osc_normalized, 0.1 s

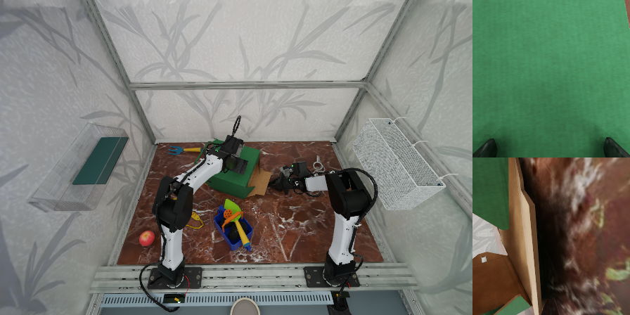R 412 -108 21, 30 80 -53, -20 -49 -85, 0. L 453 63 139, 52 -25 -82, -43 -90 0, 84. Camera -133 63 882, 65 0 -76, -1 -100 -1

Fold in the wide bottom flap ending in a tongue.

[0.015, 0.034, 0.038, 0.064, -0.031, 0.001, 1.00, 0.000, 0.000, 0.000, 0.000, 0.000, 0.000, -0.81]
